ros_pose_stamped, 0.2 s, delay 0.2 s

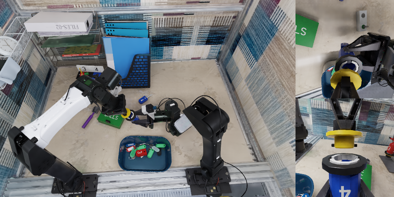R 253 24 137, 0 100 0, 99 0 12, 40. L 244 66 217, 10 -40 -91, -2 -92 40, 12. Camera -148 -19 889, 56 -3 -83, -6 -100 0
right_pose: {position: {x: 0.2529, y: 0.0242, z: 0.1367}, orientation: {x: -0.471, y: -0.528, z: -0.529, w: 0.469}}
right_gripper: {position: 0.0399}
left_pose: {position: {x: 0.2444, y: 0.0660, z: 0.2167}, orientation: {x: 0.978, y: 0.000, z: 0.050, w: 0.202}}
left_gripper: {position: 0.0117}

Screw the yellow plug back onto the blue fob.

right_pose: {position: {x: 0.2530, y: 0.0242, z: 0.1365}, orientation: {x: -0.471, y: -0.528, z: -0.529, w: 0.469}}
right_gripper: {position: 0.0000}
left_pose: {position: {x: 0.2458, y: 0.0611, z: 0.2204}, orientation: {x: 0.976, y: -0.007, z: 0.057, w: 0.210}}
left_gripper: {position: 0.0000}
